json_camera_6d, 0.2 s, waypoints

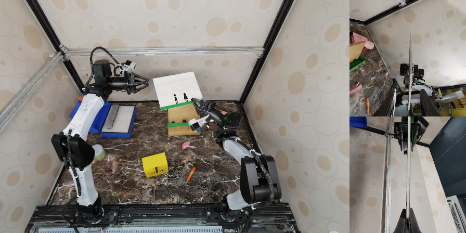R 86 -72 728, -80 -59 10, 12 -32 -94, 4. L -133 -155 734, 99 -6 15, 12 -33 -94, 33. Camera 897, 0 -64 -77
{"right": {"position": [0.086, -0.072, 0.728], "rotation": [-0.591, 0.736, -0.329, 0.120, -0.324, -0.939], "gripper": 0.004}, "left": {"position": [-0.133, -0.155, 0.734], "rotation": [-0.110, -0.943, 0.316, 0.122, -0.328, -0.937], "gripper": 0.033}}

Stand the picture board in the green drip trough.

{"right": {"position": [0.086, -0.071, 0.731], "rotation": [-0.590, 0.734, -0.337, 0.120, -0.333, -0.935], "gripper": 0.000}, "left": {"position": [-0.112, -0.157, 0.735], "rotation": [-0.104, -0.944, 0.312, 0.120, -0.323, -0.939], "gripper": 0.033}}
